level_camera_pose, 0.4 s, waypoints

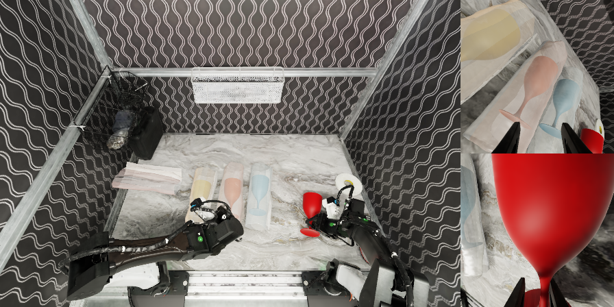R 328 859 325, -49 77 41, 78 59 -19, 27. L -30 757 338, 13 52 85, 66 -68 32, 41. Camera 908, 0 78 63, 100 0 0
R582715331451577541578559481027 L493689334513552585566432532041

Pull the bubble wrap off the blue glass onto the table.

R583716331453578541579558480027 L506691326532549581567428518042
